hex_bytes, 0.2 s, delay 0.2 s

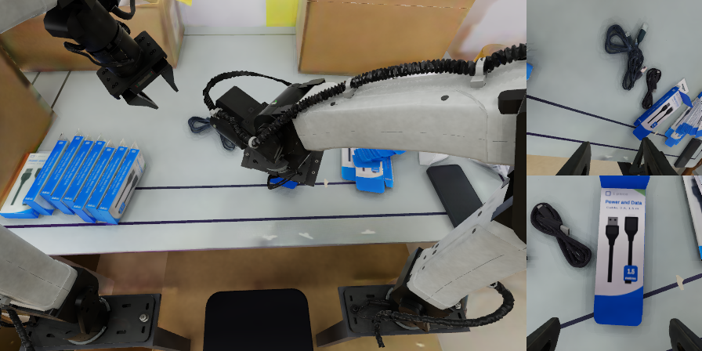R 51 466 342, 16 84 51, 95 1 -31, 90. L -174 357 407, 28 93 25, 74 -38 55, 43. Camera 554, 2 83 55, 100 -2 0

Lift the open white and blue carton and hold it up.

7DB7F584380A8058040EA7F081E82A8007E47D58C6
